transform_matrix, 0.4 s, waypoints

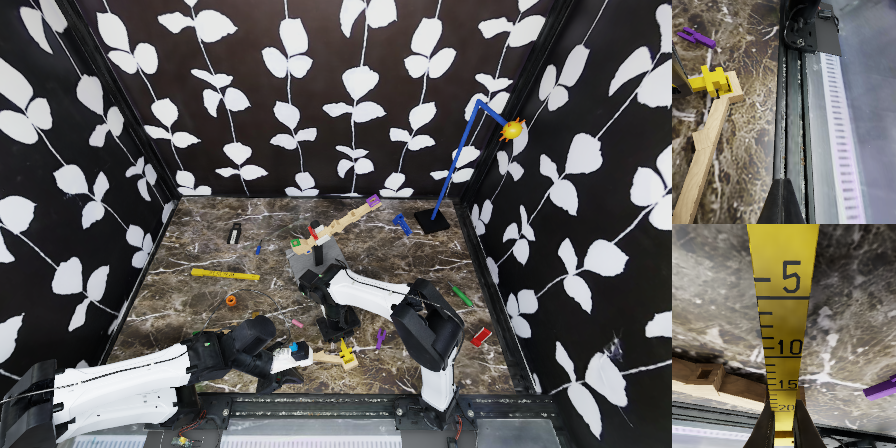R 164 -71 48, -23 -11 -97, 41 -91 0, 14. L 55 33 103, -15 -72 -67, -97 -2 23, 0. Camera -118 -48 892, 64 -1 -77, 0 -100 1
right matrix: 0.884 0.405 -0.232 0.164 0.391 -0.914 -0.108 -0.071 -0.256 0.005 -0.967 0.048; gripper: 0.014
left matrix: 0.179 -0.973 -0.148 0.055 -0.690 -0.017 -0.723 0.033 0.701 0.231 -0.675 0.103; gripper: 0.000

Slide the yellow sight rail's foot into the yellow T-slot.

right matrix: 0.885 0.403 -0.231 0.164 0.390 -0.915 -0.105 -0.073 -0.254 0.003 -0.967 0.045; gripper: 0.000
left matrix: 0.180 -0.973 -0.146 0.055 -0.689 -0.019 -0.724 0.033 0.702 0.231 -0.674 0.103
